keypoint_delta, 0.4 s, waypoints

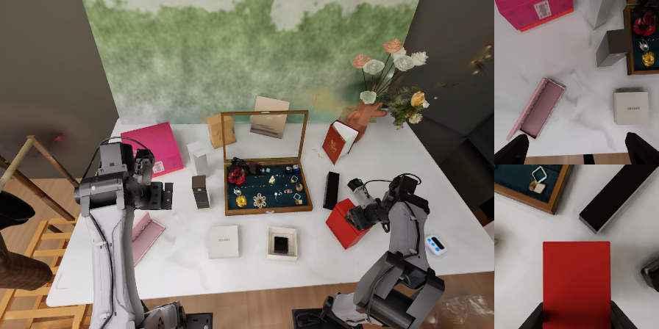R 380 729 375, -18 90 39, 90 -1 43, 52. L -245 569 340, -2 88 48, 100 1 3, 92. Camera 879, 2 78 63, 100 -2 0

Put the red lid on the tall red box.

R502510502499500495490505492 L500500500
